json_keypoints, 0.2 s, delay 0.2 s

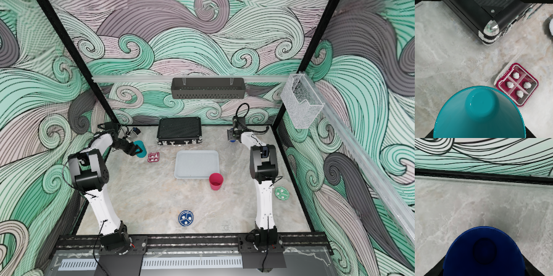R 609 -246 67, 67 7 -74, 10 -100 0, 61. L 486 348 84, 39 -38 -84, -65 -76 5, 68. Camera -122 -56 898, 64 -2 -77, -1 -100 1
{"right": {"points": [527.8, -254.0, 155.2, 604.5, -205.3, 66.9, 612.6, -286.3, 66.8]}, "left": {"points": [439.7, 393.7, 184.4, 457.7, 314.6, 85.7, 514.5, 381.5, 81.6]}}

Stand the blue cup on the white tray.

{"right": {"points": [487.0, -231.2, 204.3, 561.3, -179.2, 118.0, 576.1, -248.8, 118.2]}, "left": {"points": [440.6, 393.7, 221.9, 465.0, 319.6, 122.9, 514.8, 378.2, 121.2]}}
